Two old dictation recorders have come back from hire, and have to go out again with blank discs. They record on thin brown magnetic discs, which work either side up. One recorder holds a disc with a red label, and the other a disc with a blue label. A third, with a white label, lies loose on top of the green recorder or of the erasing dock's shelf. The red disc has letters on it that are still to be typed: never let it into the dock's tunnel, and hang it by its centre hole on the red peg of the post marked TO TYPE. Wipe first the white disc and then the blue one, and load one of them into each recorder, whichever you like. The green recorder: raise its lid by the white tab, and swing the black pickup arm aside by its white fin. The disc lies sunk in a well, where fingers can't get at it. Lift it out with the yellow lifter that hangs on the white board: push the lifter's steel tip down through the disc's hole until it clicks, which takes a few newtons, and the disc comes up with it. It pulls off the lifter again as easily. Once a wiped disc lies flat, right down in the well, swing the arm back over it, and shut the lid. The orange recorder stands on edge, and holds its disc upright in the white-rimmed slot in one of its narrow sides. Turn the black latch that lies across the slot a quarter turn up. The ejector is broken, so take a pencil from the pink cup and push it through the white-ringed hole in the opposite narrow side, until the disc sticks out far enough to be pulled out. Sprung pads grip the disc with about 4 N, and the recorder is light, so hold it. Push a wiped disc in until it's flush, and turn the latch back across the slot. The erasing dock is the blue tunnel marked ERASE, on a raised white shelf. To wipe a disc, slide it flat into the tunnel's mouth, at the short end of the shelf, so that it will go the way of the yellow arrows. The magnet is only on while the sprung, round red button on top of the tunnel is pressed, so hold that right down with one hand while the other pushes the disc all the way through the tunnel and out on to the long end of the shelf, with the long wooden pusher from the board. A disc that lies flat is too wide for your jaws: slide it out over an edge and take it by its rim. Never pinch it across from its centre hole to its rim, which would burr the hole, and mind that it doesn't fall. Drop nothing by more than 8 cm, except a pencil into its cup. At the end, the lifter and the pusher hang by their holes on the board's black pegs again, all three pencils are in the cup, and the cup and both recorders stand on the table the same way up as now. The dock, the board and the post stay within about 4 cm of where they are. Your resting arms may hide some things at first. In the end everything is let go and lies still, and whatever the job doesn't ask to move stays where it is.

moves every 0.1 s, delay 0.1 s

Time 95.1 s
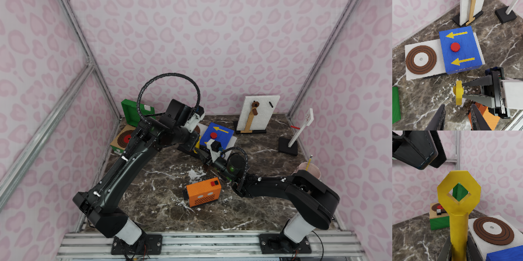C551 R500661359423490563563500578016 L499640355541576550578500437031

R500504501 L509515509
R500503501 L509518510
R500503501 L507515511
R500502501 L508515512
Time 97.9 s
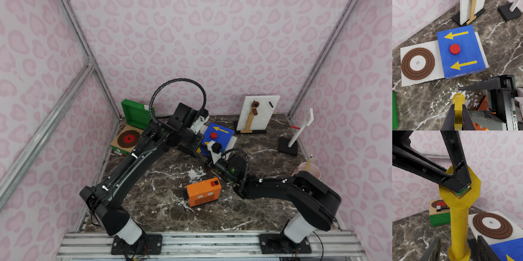C551 R502664357423493563564500577044 L502646359540577550577502436008

R525496482498500505507 L486500508500496500492
R516495489493500508507 L473501517500492500492
R509496495489499510500 L463503523499489500492
R507499496489499509500 L470503518499491500492
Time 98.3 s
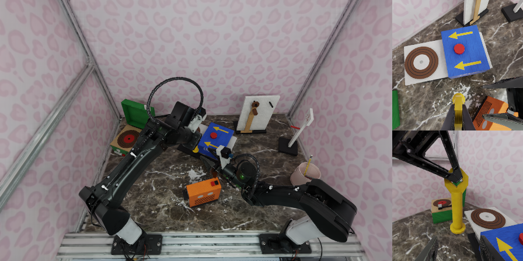C551 R509662352424491564564506577050 L496647363537577553581502441008

R507501496488499509507 L472504516499493500492
R506503495486498509507 L470506516499493501492
R506503494484498510500 L464507520499491501492
R506504495487499507500 L472506516499493501492
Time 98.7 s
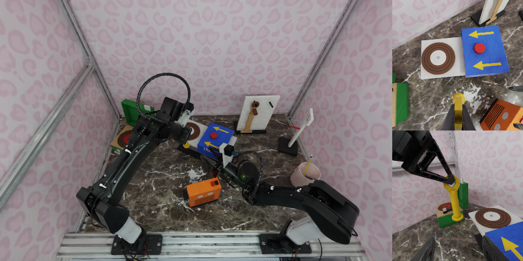C551 R509660352424489564561519577057 L486647369531577556586502449008

R506505495486499507507 L474506516499494500492
R507507496485499508507 L472507518499493500492
R508506497483499509500 L466509523499491500492
R507507497486500507500 L473509519499493500492
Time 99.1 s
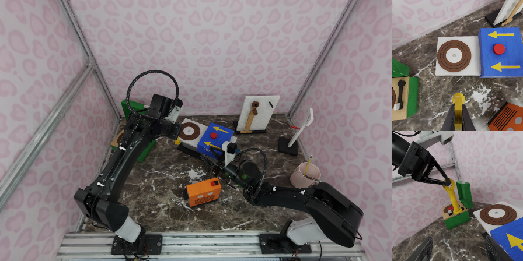C551 R510659351424490564558533575063 L476647373526577558591502458008

R507507497485500507507 L475512520499494500492
R507506497484500508507 L473514521498494500492
R508506497483500509500 L465516525498492500492
R507506497487500507500 L473515521498493501492
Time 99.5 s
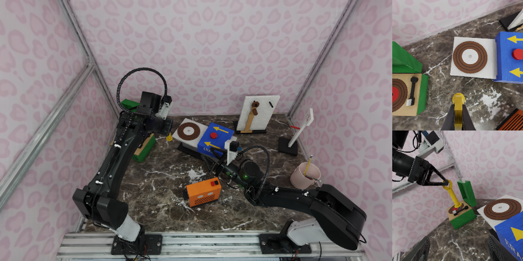C551 R511658351424491564554546570070 L466649379521577561594502466008

R508506498486500507508 L474513520498494500492
R509506498485500508508 L472512521499493500492
R510505498483500509500 L464513524499492500492
R508505498487500507500 L471509520500493500492
